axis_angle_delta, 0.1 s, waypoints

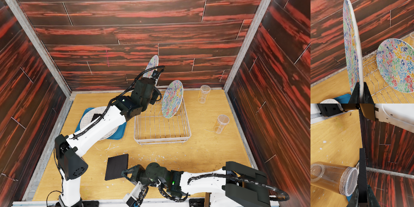R 111 75 159, 25 92 -31, 8 29 95, 12. L 459 -42 336, 90 -18 -39, -32 -88 -34, 6. Camera -110 -69 898, 64 0 -77, -2 -100 -2

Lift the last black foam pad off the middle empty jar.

right position: 0.0 0.1 0.0; rotation: -0.84 0.27 0.46 0.3; gripper: 0.0
left position: 1.1 3.0 4.0; rotation: -0.02 -0.78 -0.63 7.3; gripper: 0.0
